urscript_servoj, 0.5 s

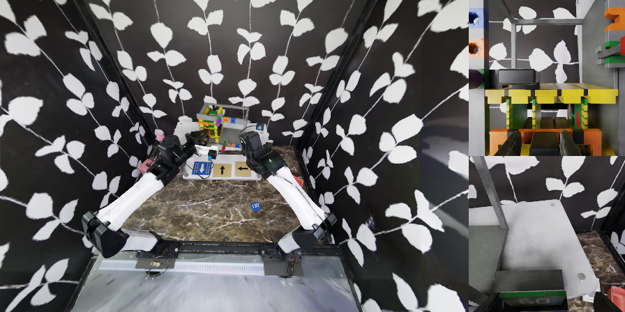R joints 38 87 104 -52 43 25, 374 -161 400, 89 -17 -42, -19 -98 0, 77. L joints -31 79 77 2 4 90, 391 68 432, 83 -56 1, 0 -1 -100, 33. Camera -125 -57 908, 64 0 -77, 2 -100 2
servoj([0.6679, 1.5097, 1.8165, -0.9055, 0.7591, 0.4312]) # right
rq_move(41) # right
servoj([-0.5425, 1.3812, 1.3521, 0.0368, 0.0673, 1.5790]) # left
rq_move(164) # left

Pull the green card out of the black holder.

servoj([0.6450, 1.5192, 1.7807, -0.8427, 0.7069, 0.3979]) # right
rq_move(43) # right
rq_move(167) # left
